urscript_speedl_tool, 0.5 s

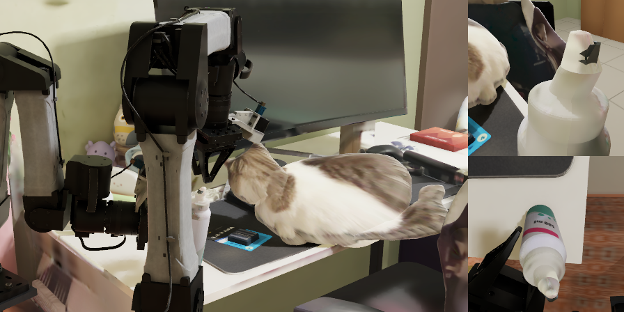R -50 371 1076, -13 98 11, 58 17 -80, 29. L -75 471 1096, 98 14 13, 11 12 -99, 41. Camera 578, 0 30 95, 100 0 0

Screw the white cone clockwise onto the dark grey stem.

speedl(in_tool([0.038, 0.113, -0.043, -0.18, 0.34, -0.02]), a=5) # right
rq_move(175) # right
speedl(in_tool([0.001, -0.025, -0.006, 0.27, 0.02, -0.05]), a=5) # left
rq_move(178) # left
